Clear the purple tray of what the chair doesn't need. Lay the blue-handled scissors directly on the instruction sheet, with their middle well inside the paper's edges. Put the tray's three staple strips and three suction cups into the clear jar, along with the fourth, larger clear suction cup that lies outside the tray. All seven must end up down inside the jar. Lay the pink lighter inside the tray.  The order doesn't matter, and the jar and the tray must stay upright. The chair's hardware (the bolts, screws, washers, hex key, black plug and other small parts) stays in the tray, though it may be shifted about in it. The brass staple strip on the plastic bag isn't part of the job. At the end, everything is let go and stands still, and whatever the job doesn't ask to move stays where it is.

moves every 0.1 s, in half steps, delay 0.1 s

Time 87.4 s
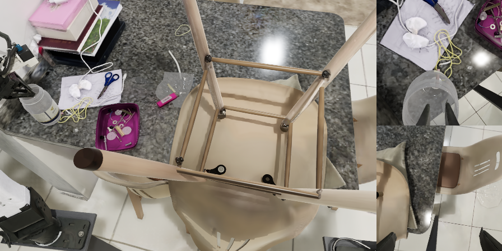C558 R619603330503587549600501492092 L382644371536590525564495423015

L548464496500498514500
L547472490498496514500
L560472479496494517500
L563480472494492517500
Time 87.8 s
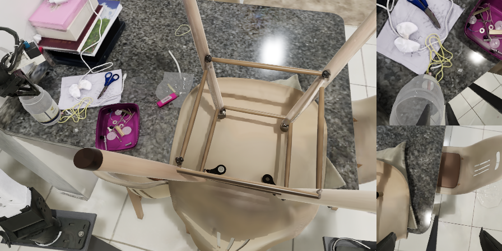C558 R619603330503587549600501492092 L388642370534591522563495422015

L575484469490492519500
L577490471490490521500
L573496469491488523500
L571502469489486524500
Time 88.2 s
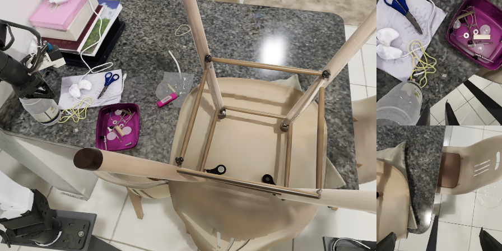C558 R619603330503587549600501492092 L403642365527595515562495422015

L565512470491484523500
L563520472491484523500
L561524473491482523500
L558528477493484523500
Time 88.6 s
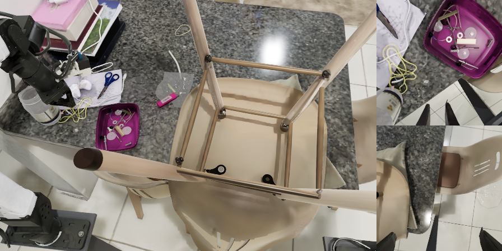C558 R619603330503587549600501492092 L415646360519598508563494423015

L554536479495484523500
L552544480493484523500
L548554480491484523500
L543560485491484523500
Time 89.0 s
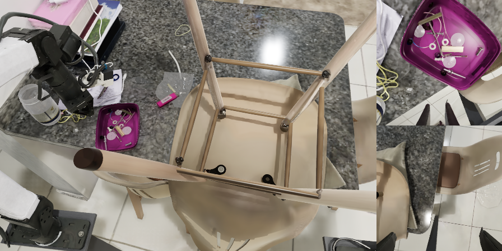C558 R619603330503587549600501492092 L426652356510599503565496424015

L533556486492486521500
L523544489496488519500
L511536495500490514500
L504532498501492510500
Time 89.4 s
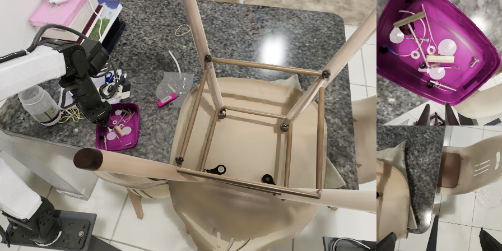C558 R619603330503587549600501492092 L432661353503600497568496427015

L500530498503494508500
L500526496503496508500
L500522496503498508500
L500520498503498508500
